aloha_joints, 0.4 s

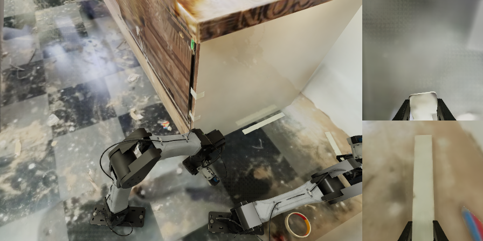R joints -70 154 136 -60 -39 -75, 286 -704 14, 65 6 -76, 14 -99 4, 25. L joints -55 112 74 -52 0 82, 202 -69 16, 1 0 -100, -69 73 -1, 33. Camera -116 -29 857, 55 4 -83, 6 -100 0
[-0.964, 1.956, 1.297, -0.901, -0.007, 1.423, 0.36, -1.230, 2.686, 2.381, -1.051, -0.688, -1.308, 0.27]

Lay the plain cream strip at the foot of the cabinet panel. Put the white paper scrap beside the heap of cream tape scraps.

[-0.964, 1.882, 1.338, -1.013, -0.011, 1.395, 0.00, -1.220, 2.599, 2.317, -1.066, -0.677, -1.275, 0.00]
